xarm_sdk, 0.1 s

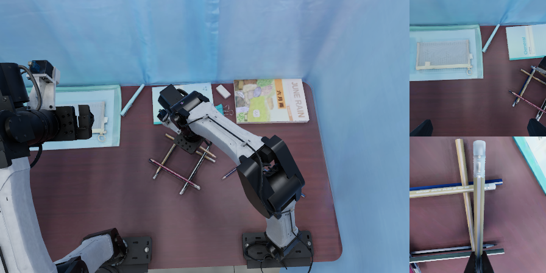R 301 1 62, 3 -2 -100, 80 -60 4, 6. L 273 267 313, 50 -1 -87, -1 -100 1, 95. Camera 15 -13 867, 35 -2 -93, -4 -100 1
right.set_servo_cartesian([301.4, 0.8, 62.0, 177.7, -0.2, 53.3])
right.set_gripper_position(53)
left.set_servo_cartesian([273.4, 267.5, 313.5, 179.1, -29.9, 0.2])
left.set_gripper_position(850)

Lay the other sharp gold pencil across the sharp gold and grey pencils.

right.set_servo_cartesian([298.5, 10.3, 49.9, 179.8, 0.2, 57.9])
right.set_gripper_position(0)
left.set_servo_cartesian([273.3, 267.5, 313.5, 179.1, -29.9, 0.1])
